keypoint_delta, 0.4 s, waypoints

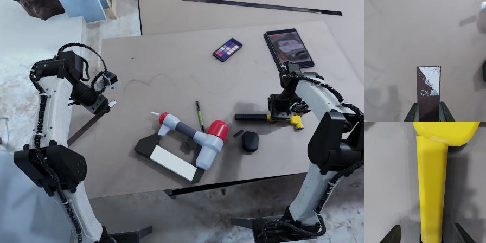R 364 760 373, 0 100 0, -5 0 -100, 55. L -300 648 354, 20 97 10, 77 -10 -63, 21. Camera 791, -2 91 42, 100 2 0

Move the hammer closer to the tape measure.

R501506498498501501498499492 L501499499482503514515498488
